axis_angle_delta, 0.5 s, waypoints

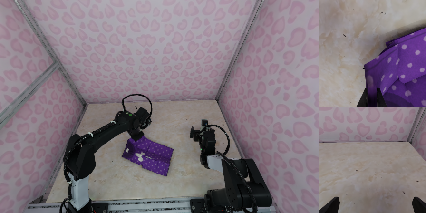R 391 -324 117, 95 -11 -29, -10 -99 4, 94. L 366 86 100, 25 12 -96, -74 -61 -27, 11. Camera -67 -64 832, 67 -1 -74, -3 -100 -2

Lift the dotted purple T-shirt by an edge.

right position: 0.0 0.0 0.0
left position: -0.7 -1.3 12.0; rotation: -0.09 -0.91 -0.41 22.4; gripper: 0.0
